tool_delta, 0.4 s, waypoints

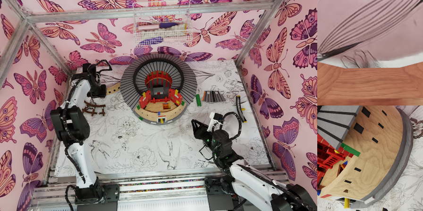R 170 747 273, -43 35 83, 71 70 7, 19. L -350 820 474, -3 97 23, 100 0 9, 28. Camera 869, -1 90 44, 100 1 0

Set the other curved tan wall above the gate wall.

R500500500500500500501 L510500476500503500472
